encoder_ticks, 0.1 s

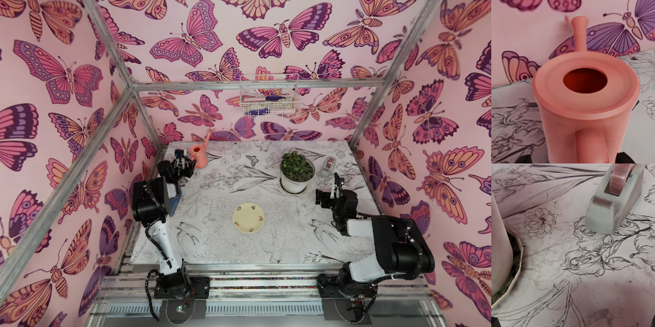R joints -3 87 20 39 -2 3, 372 -316 69, 88 -1 -47, -5 -100 -7, 92. L joints 14 126 64 46 33 10, 554 350 92, 92 -33 -21, -34 -94 -1, 51. Camera -117 60 895, 63 0 -78, -1 -100 -1
2018,3040,2281,2495,2027,2080,92,2202,3479,2780,2569,2424,2161,51

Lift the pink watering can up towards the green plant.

2018,3040,2281,2495,2027,2080,92,2196,3479,2779,2571,2413,2148,50
